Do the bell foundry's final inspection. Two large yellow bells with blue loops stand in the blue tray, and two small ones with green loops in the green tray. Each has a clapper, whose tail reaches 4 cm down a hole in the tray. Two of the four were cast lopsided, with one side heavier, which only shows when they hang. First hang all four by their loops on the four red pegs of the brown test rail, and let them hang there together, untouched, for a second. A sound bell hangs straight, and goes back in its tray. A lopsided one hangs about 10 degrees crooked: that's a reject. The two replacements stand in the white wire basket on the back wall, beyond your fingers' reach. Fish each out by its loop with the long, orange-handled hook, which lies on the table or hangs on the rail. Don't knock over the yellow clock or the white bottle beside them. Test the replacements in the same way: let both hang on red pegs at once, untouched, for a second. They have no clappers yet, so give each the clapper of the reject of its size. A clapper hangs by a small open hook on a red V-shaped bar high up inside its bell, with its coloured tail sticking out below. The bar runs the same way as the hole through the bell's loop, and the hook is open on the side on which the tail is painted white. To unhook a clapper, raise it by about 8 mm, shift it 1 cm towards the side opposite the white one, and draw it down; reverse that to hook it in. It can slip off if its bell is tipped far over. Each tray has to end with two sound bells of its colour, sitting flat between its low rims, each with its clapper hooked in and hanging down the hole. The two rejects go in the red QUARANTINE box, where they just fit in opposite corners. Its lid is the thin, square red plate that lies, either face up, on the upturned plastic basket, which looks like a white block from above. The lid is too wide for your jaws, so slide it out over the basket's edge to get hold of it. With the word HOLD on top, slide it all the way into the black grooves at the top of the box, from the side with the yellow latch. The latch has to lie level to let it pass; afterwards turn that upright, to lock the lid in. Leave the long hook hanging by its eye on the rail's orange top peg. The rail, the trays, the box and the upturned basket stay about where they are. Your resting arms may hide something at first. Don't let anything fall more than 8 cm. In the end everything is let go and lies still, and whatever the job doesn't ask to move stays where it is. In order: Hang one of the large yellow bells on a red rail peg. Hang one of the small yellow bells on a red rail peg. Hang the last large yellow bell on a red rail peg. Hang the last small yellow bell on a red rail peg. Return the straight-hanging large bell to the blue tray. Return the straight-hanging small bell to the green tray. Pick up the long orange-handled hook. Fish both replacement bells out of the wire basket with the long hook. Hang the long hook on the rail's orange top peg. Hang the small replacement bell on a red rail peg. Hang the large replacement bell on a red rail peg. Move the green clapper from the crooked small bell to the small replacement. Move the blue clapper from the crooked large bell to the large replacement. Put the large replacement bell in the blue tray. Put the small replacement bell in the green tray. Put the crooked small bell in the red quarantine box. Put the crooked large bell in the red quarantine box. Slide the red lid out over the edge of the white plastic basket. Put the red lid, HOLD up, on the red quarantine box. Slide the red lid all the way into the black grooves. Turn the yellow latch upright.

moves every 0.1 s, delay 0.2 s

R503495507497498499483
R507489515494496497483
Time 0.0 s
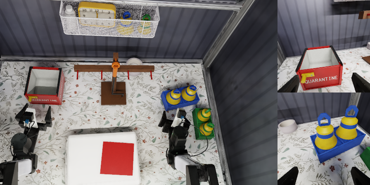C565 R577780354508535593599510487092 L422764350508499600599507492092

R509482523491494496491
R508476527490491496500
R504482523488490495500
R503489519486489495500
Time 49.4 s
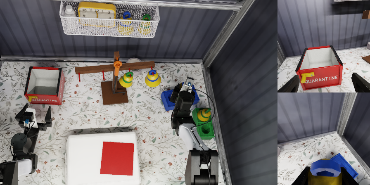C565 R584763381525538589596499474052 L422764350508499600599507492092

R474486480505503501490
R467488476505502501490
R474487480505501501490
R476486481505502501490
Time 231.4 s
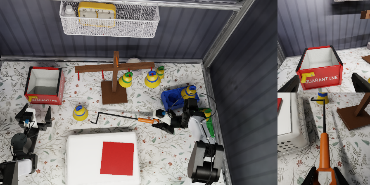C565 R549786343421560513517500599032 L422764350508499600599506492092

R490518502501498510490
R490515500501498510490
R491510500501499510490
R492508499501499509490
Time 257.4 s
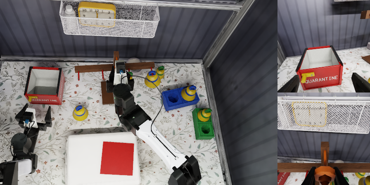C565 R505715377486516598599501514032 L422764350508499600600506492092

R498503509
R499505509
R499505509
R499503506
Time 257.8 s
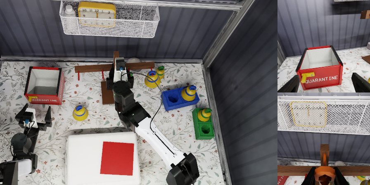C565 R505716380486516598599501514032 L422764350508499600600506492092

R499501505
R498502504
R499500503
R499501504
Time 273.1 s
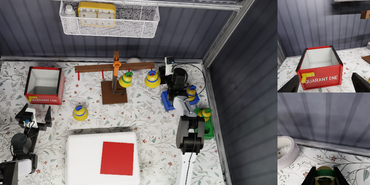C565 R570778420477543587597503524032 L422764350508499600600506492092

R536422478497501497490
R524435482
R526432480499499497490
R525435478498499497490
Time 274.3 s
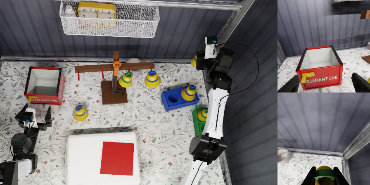C565 R601725409491548587599496512032 L422764350508499600600506492092

R494490499513513493490
R494470504522515491490
R497455505528516490490
R499449506532518490490
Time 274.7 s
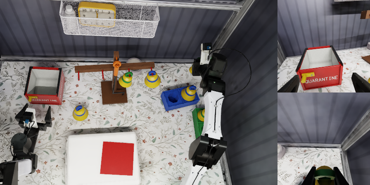C565 R597741407501554584600493504032 L422764350508499600600506492092

R501450505532519490490
R498451502533519491490
R494450498533519491490
R485433483532515494490
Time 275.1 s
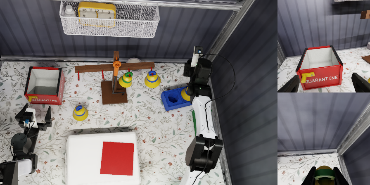C565 R594742409517539591598484489032 L422764350508499600600506492092

R491428482528511496490
R499427483524508498490
R495420476524507500490
R486422464519503502490
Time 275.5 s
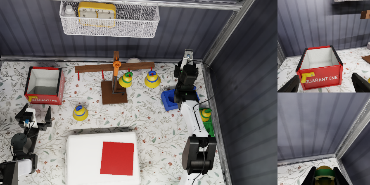C565 R586737407525523594596481479032 L422764350508499600600506492092

R487436467515501502490
R479430463513497503490
R478431459511496504490
R473434452507494505490
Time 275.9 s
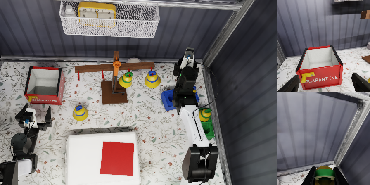C565 R582721400526512596596485476032 L422764350508499600600506492092

R468433448506492505490
R468433447505491506490
R468436449505490506490
R468435449505490506490
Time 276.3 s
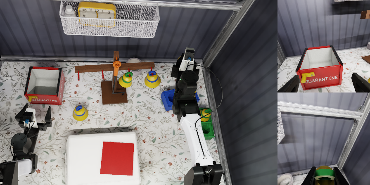C565 R573705387518510598598490483032 L422764350508499600600506492092

R471445450505491504490
R476454450504493503490
R480463451504494502490
R488472463503497502490
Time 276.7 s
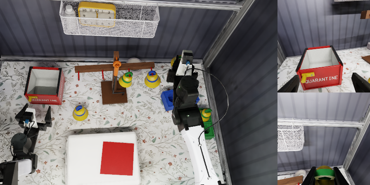C565 R562691375508509599600494493032 L422764350508499600600506492092

R492480461504499500490
R495487456504500499490
R493492449504501498490
R498491458505501498490
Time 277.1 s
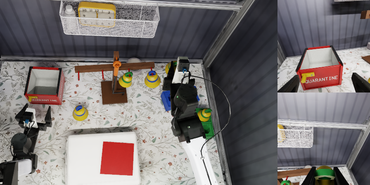C565 R556688365502510600600494499032 L422764350508499600600506492092

R501495461505503496490
R503504462504504495490
R499511457504504494490
R502501464506503496490
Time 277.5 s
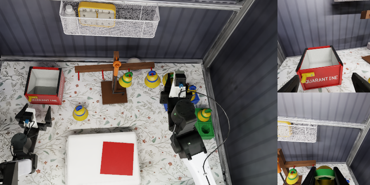C565 R553691353501510599599489500032 L422764350508499600600506492092

R505497464507505497490
R506497463508505497490
R502504457507505496490
R506501466506505497490
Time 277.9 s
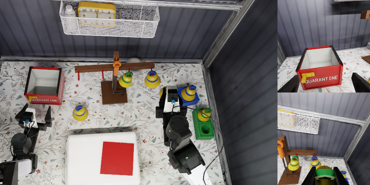C565 R550697342501511599599483501032 L422764350508499600600506492092

R507500466507506497490
R507502465506506497490
R504509459505505496490
R506509458505506496490
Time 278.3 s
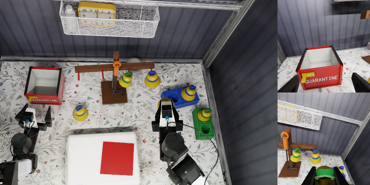C565 R548701331501509600597476502032 L422764350508499600600506492092

R509510459505508496490
R511508467505508497490
R511510467504509497490
R511512466504509498490
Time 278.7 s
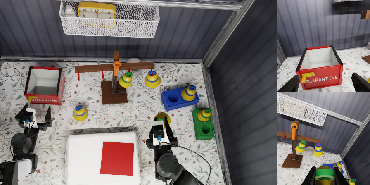C565 R544707318499507600595469504032 L422764350508499600600506492092

R510509471503508499490
R510512474502509499490
R509513475502510500490
R501518480501508500490
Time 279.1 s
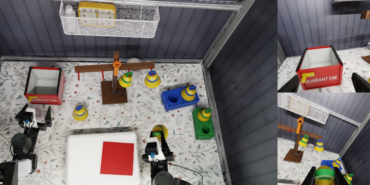C565 R543710309500504600594466501032 L422764350508499600600506492092

R499519488500507501490
R495518506498507504490
R489519517497505505490
R492512516497503506490
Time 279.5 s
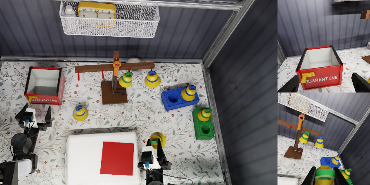C565 R539717304503505600593463499032 L422764350508499600600506492092

R490506521497500510490
R486501526498498512490
R483499533498498514490
R485497524499497512490
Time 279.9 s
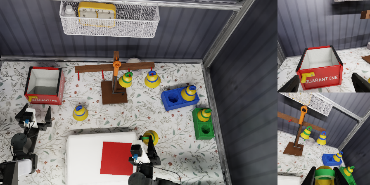C565 R534724312507511599592461498032 L422764350508499600600506492092

R481496524499495513490
R480494527499495515490
R478494535499497515490
R483494526500497513490
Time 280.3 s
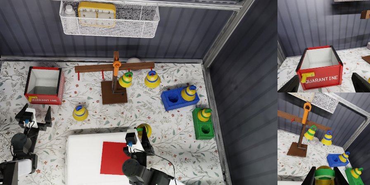C565 R527727321505516599594465501032 L422764350508499600600506492092

R481494525500496513490
R481492527500497514490
R477492535500497515490
R483492527500498513490
